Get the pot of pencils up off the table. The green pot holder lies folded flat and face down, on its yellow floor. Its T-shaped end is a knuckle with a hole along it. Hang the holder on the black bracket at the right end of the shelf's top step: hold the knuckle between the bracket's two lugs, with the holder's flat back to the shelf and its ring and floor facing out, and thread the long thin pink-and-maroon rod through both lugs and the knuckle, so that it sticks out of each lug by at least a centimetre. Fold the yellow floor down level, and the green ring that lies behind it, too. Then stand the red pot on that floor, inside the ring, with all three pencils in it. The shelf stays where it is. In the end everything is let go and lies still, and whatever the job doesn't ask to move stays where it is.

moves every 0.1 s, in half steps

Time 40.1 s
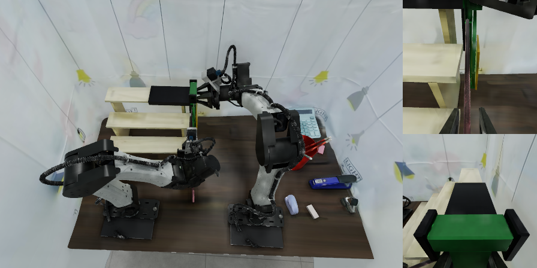C559 R490652386401515501501499600034 L491675356497525597600502503020

L498500498498500500488
L500498500500500500494
hold
hold
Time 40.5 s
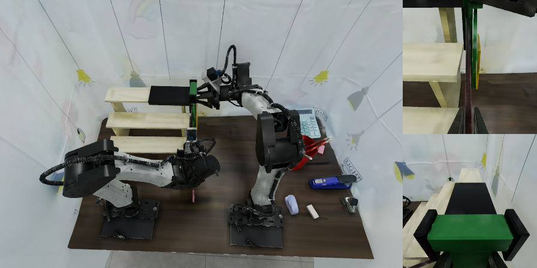C559 R490652386401515501501499600034 L491675356497525597600502503011

hold
L502496500500500498489
L502498500500500498489
L502496500500500498494
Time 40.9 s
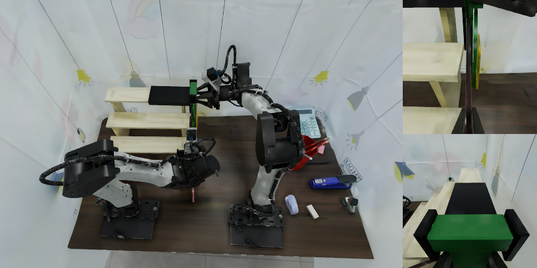C559 R490652386401515501501499600034 L491675356497525597600502503006

L502496500500500498495
L502496500500500498495
L491500489490498503495
L479506476481498510495
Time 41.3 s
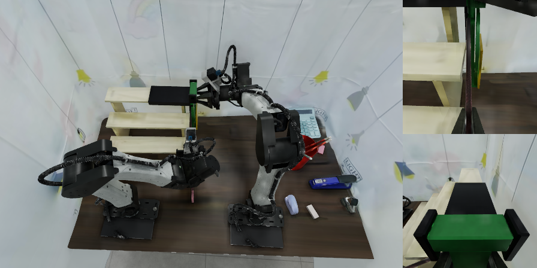C559 R490652387401515501501499600034 L490675356495527596600503504006

L484492461473498509495
L487484453469500507495
L488474445465502510495
L488472439459504510495
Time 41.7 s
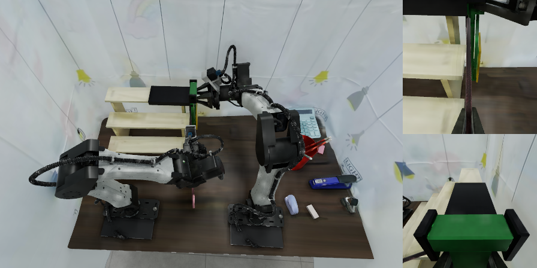C559 R490652387401515501501499600034 L491669351496538592600501504006

L486464441455506513495
L484458445451506513495
R502500500 L481450454451506513495
R502500502 L484446457449506511495
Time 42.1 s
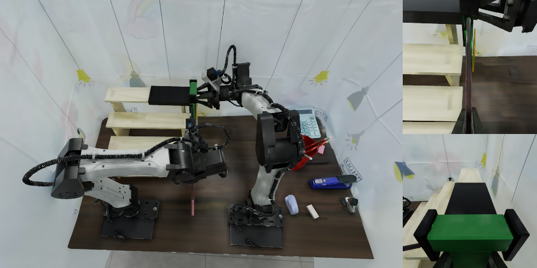C559 R490652387401515501501499600034 L492658345499556583600500501006

R502498502 L482448466451508513495
R504498504 L481452472451508513495
R504498502 L485454487459506510495
R504498502 L494452497465506508495
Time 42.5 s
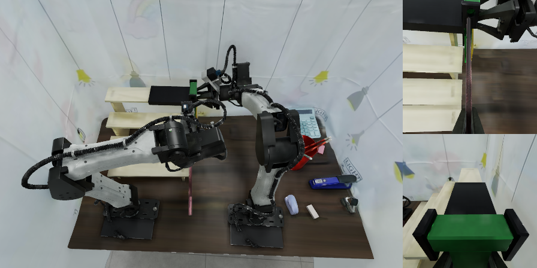C559 R490652387401515501501499600034 L492644344503569572600495501006

R502498502 L500480496473506511495
R504498502 L501506492480508516495
L501528488484510518495
L503526490487508515495
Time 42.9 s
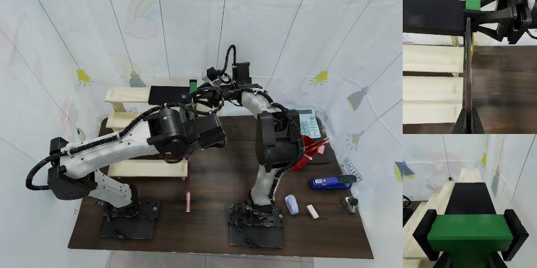C559 R490652387401515501501499600034 L491641344503574567600496500006

L505520493491506513495
L506518495493506511495
L506514495495504509495
L504506498
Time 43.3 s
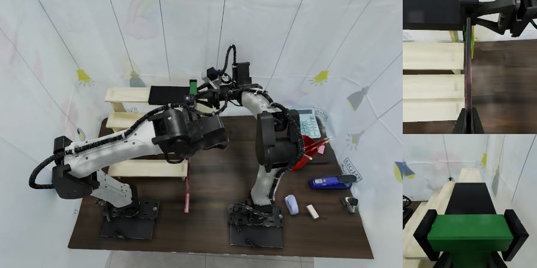C559 R490652387401515501501499600034 L492643343501576565600500498006

hold
hold
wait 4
L502500504
L503500508
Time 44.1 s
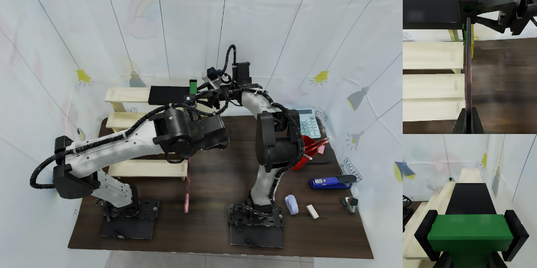C559 R490652387401515501501499600034 L492643343501576564600501498006

L503500510
L501500512
L503498512
L505500514
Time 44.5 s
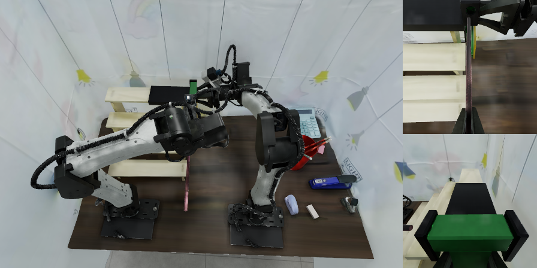C559 R490652387401515501501499600034 L491643344499577564600503498006

L507500513
L507500513
L512500515501502494495
L512500517501502494495
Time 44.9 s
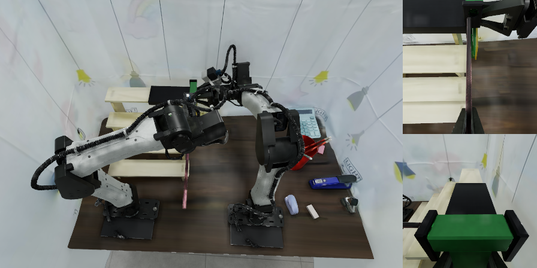C559 R490652387401515501501499600034 L490644346498577564600504498006

L514500517501502494495
L512500517501502494495
L514500519501502494495
L514500519501502494495
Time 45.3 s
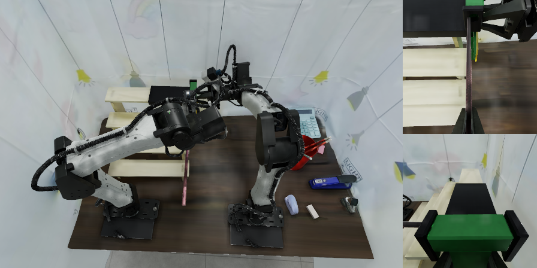C559 R490652387401515501501499600034 L490644347498577564600504498006

L516500518501502494495
L516498522503502492495
L517496530505500491495
L518494538505500491495
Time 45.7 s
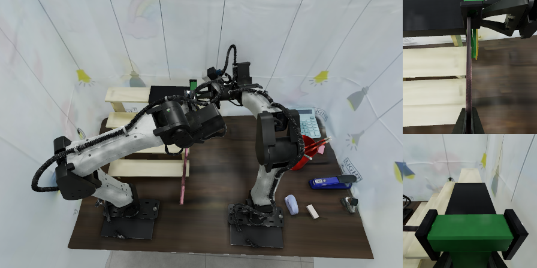C559 R490652387401515501501500600034 L490644348499579561600505495006

L519492544507498489495
L519492550509496489495
R496498496 L520492556513496491495
R495498494 L522490562515494490495
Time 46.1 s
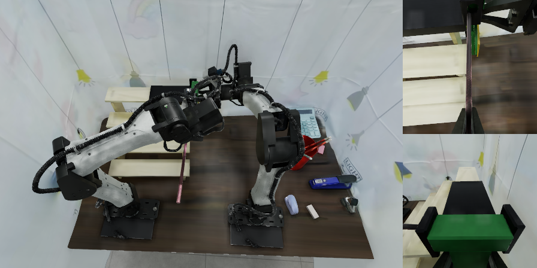C559 R491652388401516503503500600034 L489645349500582558600506493006

R495498492 L523488570517492490495
R493496491 L524484576521492488495
R493496487498494504490 L524480580523490488495
R490494483498492504490 L525476584527490485495
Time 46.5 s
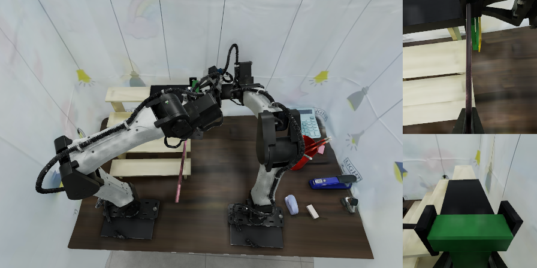C559 R492653390402517506506499600034 L489647350499585553599507491006

R490494481498490504490 L525472590529488485495
R488494477499488506490 L526470596531486485495
R487492473497488506490 L526468598532486483495
R487492471497488506490 L526464600536486482495
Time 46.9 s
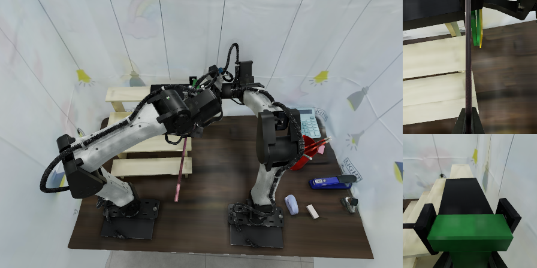C559 R492653391402518508507498600034 L489648351499587549599507489006

R487492469497486506490 L527460604540484482495
R487492469497486506490 L529458608543484484495
R487492467497486508490 L529456612544482481495
R484492465499486508490 L532452615546482481495
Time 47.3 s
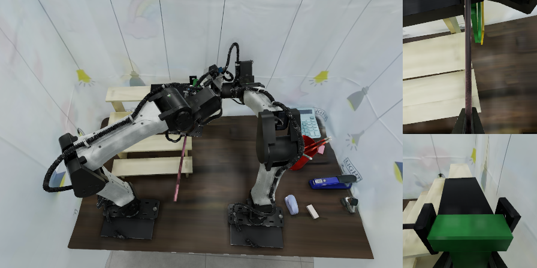C559 R493653392402519509509498600034 L488650352498589546599509488006

R484492463497484508490 L530446622548482479495
R484492461497484508490 L531444626550482479495
R482492460497482508490 L531442632552482477495
R482492460499482508490 L534440639554480476495
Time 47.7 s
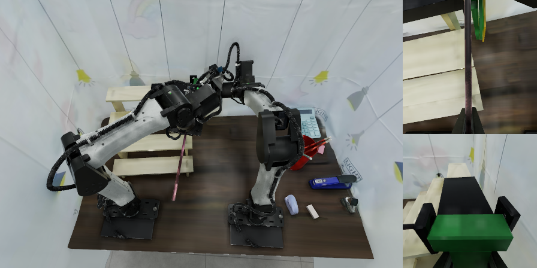C559 R493653393402519510510499600034 L488651353497591542599510486006

R482490458499482510490 L533436645556478476495
R482490458499482510490 L533432651560476476495
R479490456499480510490 L535426649564476473495
R479490454499480510490 L535422645568476473495
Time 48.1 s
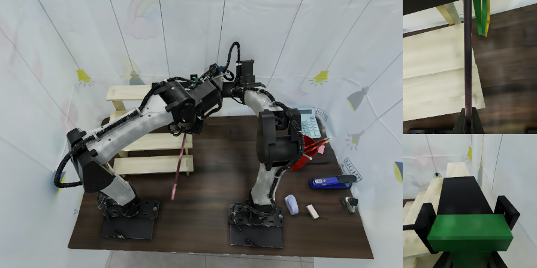C559 R493653393403520511511499599034 L488653354495593537598511485006

R479490452499478510490 L537418643569476471495
R477490452499478510490 L536418641571476471495
R477490450499478510490 L536418641571476471495
R477490452501478510490 L536418641571476471495
R477490452499478510490 L536418641571476471495
R477490452499478510490 L536418641571476471495
R477490452501478510490 L536418641571476471495
R477490452501478510490 L536418641571476471495
R477490452501478510490 L536418641571476471495
R477490452499478510490 L536418641571476471495
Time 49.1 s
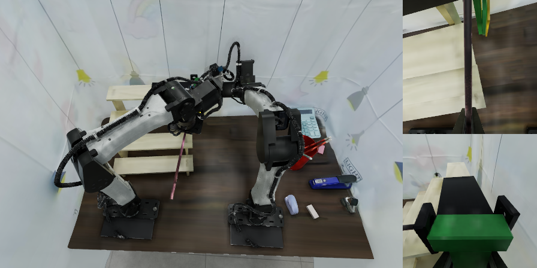C559 R493653394403520511512499599034 L487654354495593537598512484006

R477490452499478510490 L536418641571476471495
R477490452501478510490 L500500500500500500495
R477490452501478510490
R477490452501478510490 L501498506
R479490456497480510490 L503498512506498497495
R482492460497482508490 L506496516508498497495
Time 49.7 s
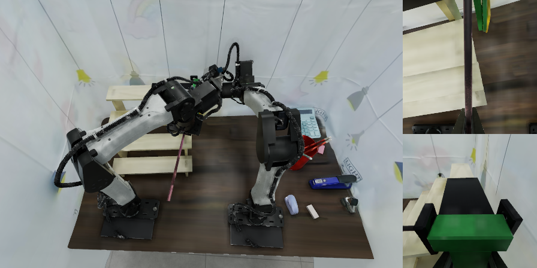C559 R493653392402519509509498600034 L486654353494594534598513483006

R484492463495484509490 L508496517510496495495
R484492465497486508490 L510496519510496495495
R484492465497486508490 L510494521510496495495
R484492465495486509490 L510494521510496495495
R484494465495486509490 L511500505511490491495
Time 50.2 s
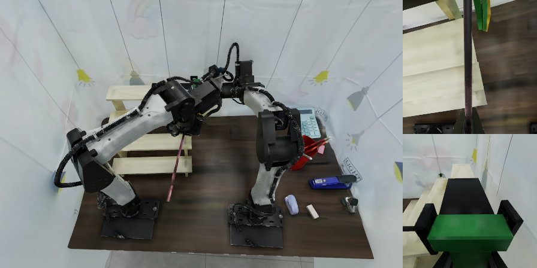C559 R492653392402519508508497600034 L486654352493594534598513483006

R484494465495486509490 L509504491515484486495
R484494465495486509490 L535522470516482482495
R487492467495488507490 L553536452514484478495
R489494473497490506490 L580556452508488479495
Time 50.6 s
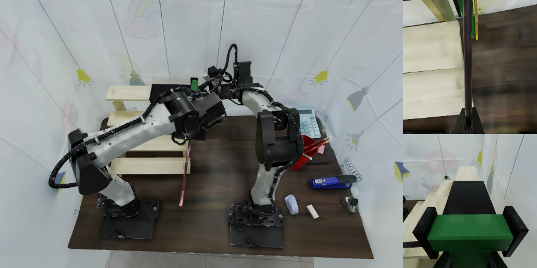C559 R491652389401516503503499600034 L493658350498591541599507490006

R496494484498496502490 L591572451502490482495
R501496492 L586586471497490488495
R500494496 L579602486493490495495
R500494496 L568606501496490498495
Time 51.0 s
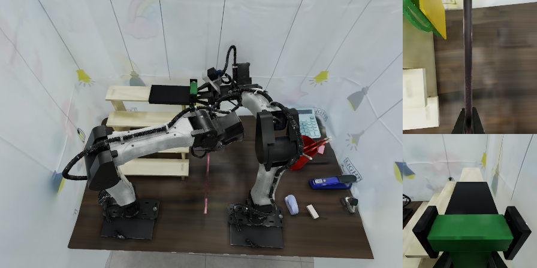C559 R490653387401514500501500600034 L508669348504590544600498494006

R500494496 L563600506498494498495
R500492496 L545588511502496500495
R498490496 L529580513506498503495
R498488496 L512564515515498505495
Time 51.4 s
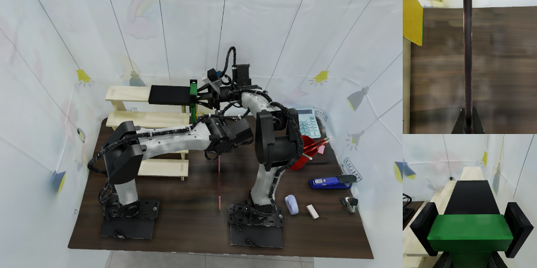C559 R490654386401514500500502600034 L517681354505587549600496498006

R498486496 L498554518521496506495
R498484496 L491538509531498507495
R496484496 L490526499539498506495
R498484498 L493516491545500508495
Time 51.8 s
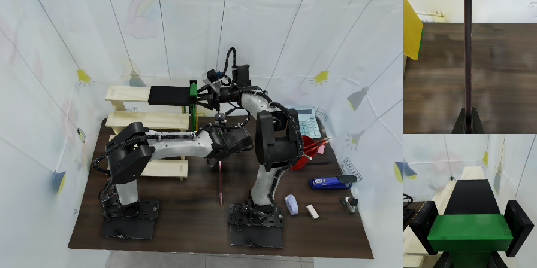C559 R490654386401514500500502600034 L518685357504577564600495499006

R498484500506504497490 L491510491549500505495
R498484500506504497490 L489504493553498505495
R498484500506504497490 L487502495553498505495
R498484502506504497490 L489498495555498505495
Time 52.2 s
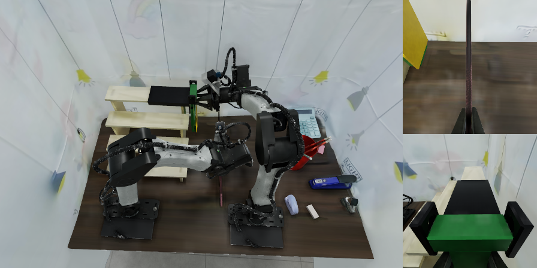C559 R490654385401515500500502600034 L518685357504558582600494499006

R498486502506504499490 L494498497555498505495
R500490504 L485516493549500511495
R501494506 L475532490542500518495
R501496506 L477530488526502519495
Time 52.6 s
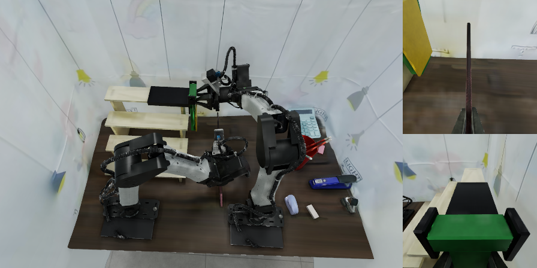C559 R489652385401515501501501600034 L517686358503536593600493500006

R501498506 L482524486514504519495
R501498506 L488518485506504519495
R501500506 L486520485502504518495
R501500506 L484524484498506520495
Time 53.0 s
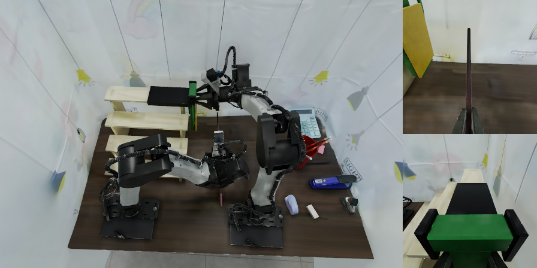C559 R489652385401514501501500600034 L517686358502531595600493500006

R503502506 L486524483496506519495
R502502504 L486524485496506519495
R502502504 L489518489495504515495
R502502504 L491516493497502512495
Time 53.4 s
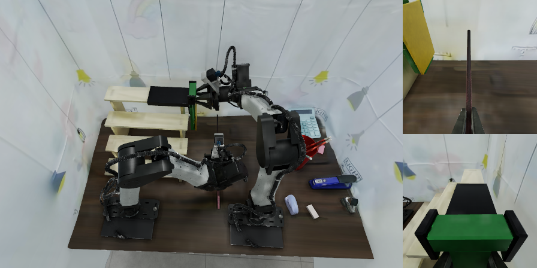C559 R489651385401514501501499600034 L516687356503531595600497498006

R502502504 L492512497497502510495
R502502504 L494510499497500506495
R502502504 L496506498
R502502504
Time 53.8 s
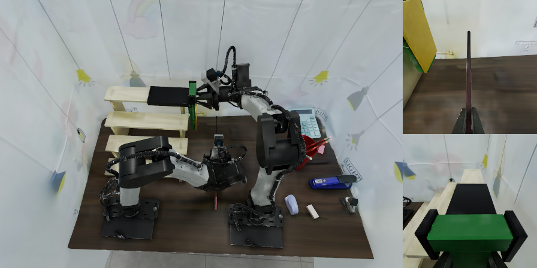C559 R489651385401514501501499600034 L515689356501532595600502498006

R502504504 L504498500
R502502502 L506498501
R502504502 L506496501499500494495
R502502502 L508496501499500494495
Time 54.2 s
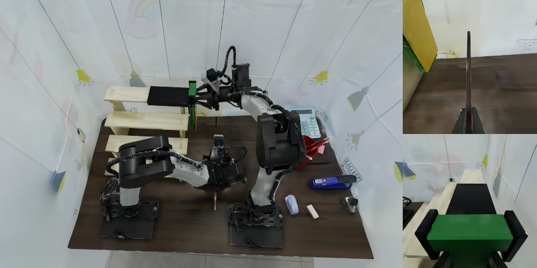C559 R489651385401514501501499600034 L514689356501532595600503498006

R502502502 L508496501
R502502502 L506496501
L506496501
L506496501
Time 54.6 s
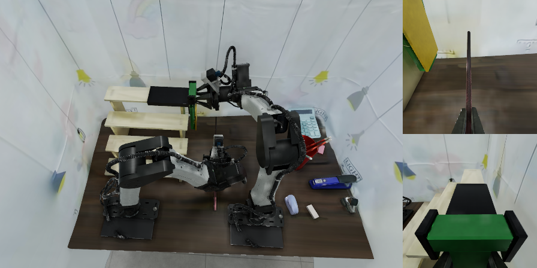C559 R489651385401514501501499600034 L514689356501532595600503498006

L484488500489500507495
L462480500476498519495
L447436475467496513495
L437390454462494504495
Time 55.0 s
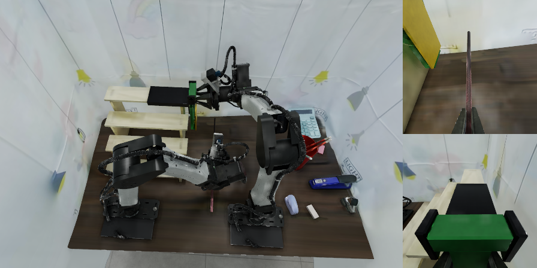C559 R489651385401514501501499600034 L512686354499542591600508497006

L423364437468494497495
L406372427470494503495
L398392424475498511495
L397400432479500512495
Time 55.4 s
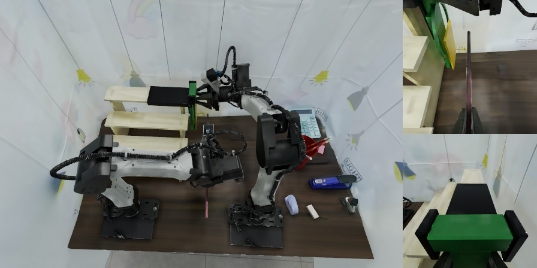C559 R489652385401514501501499600034 L504665344501554584600501497006

L402402450485500510495
L410400463491500507495
L428408479494500503495
L440416488496500500495
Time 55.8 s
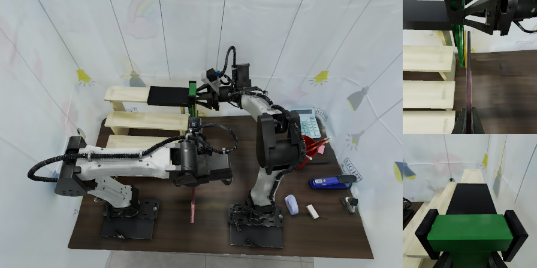C559 R489652385401514501501499600034 L495650339503558582600500497006

L456446500
L467468509
L473484515
L478488518
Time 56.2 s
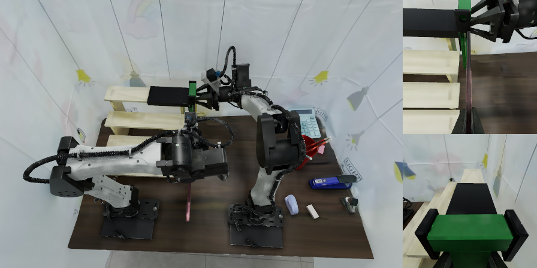C559 R489652385401514501501500600034 L493646339502559581600500497006

L480486520
L482486520502500500495
L485488516
L489490509
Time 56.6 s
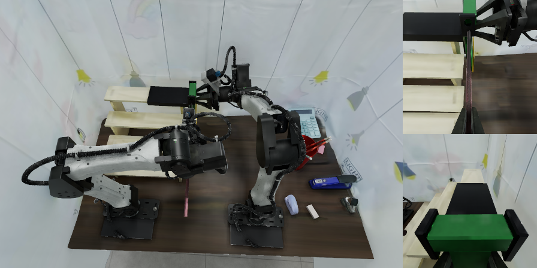C559 R489652385401514501501500600034 L491645342500559581600503498006

L490490505
L490490505
L490490505
L490490505
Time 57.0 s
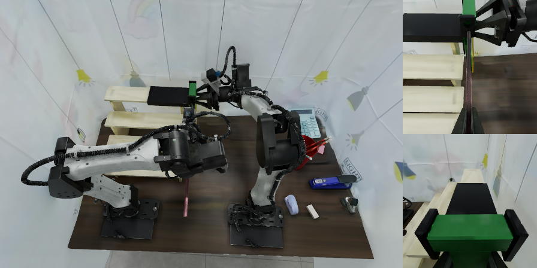C559 R489652385401514501501500600034 L491645342501559581600502498006

L490492503
L494498503
L496504502
L498506502
